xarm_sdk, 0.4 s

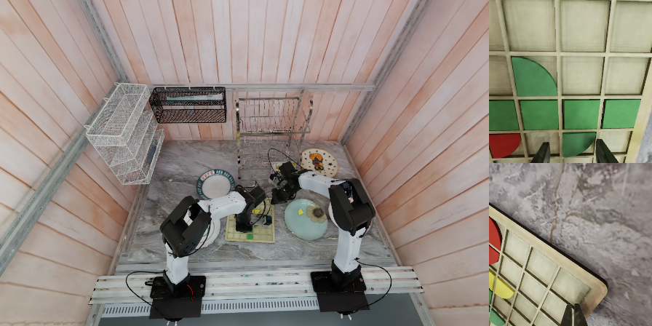R 336 -92 19, -1 46 -89, 31 -84 -44, 2. L 217 48 22, -5 -4 -100, -100 7 5, 34. Camera -107 68 892, 62 -3 -78, -3 -100 1
right.set_servo_cartesian([336.4, -91.8, 19.1, -153.7, -7.5, 16.5])
right.set_gripper_position(15)
left.set_servo_cartesian([216.6, 48.0, 22.0, 177.1, -2.6, -93.8])
left.set_gripper_position(319)

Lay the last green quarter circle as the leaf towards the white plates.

right.set_servo_cartesian([331.5, -98.8, 10.2, -155.8, -5.6, 16.7])
right.set_gripper_position(10)
left.set_servo_cartesian([215.5, 47.4, 30.0, 176.6, -2.9, -94.2])
left.set_gripper_position(318)
